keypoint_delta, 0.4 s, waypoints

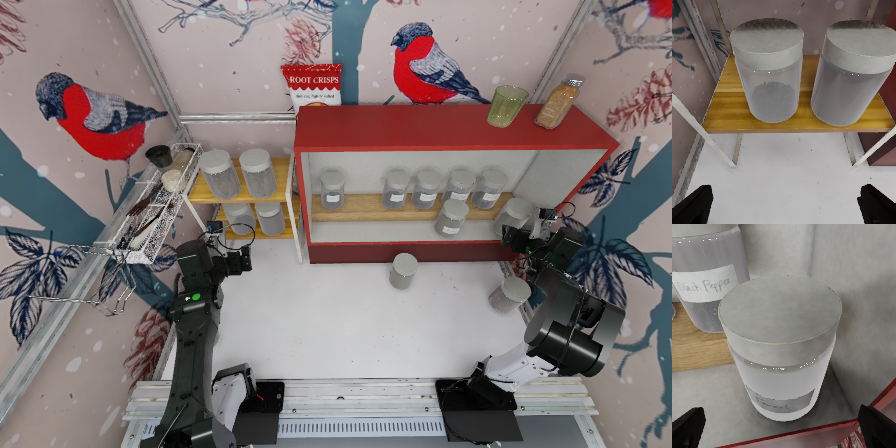R 579 672 545, 13 31 94, 99 3 -14, 91. L -291 626 443, -1 44 90, 100 0 1, 92. Camera 883, 0 76 65, 100 0 0

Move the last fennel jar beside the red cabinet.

R322472481590572482565559389 L500500500500500500500500500
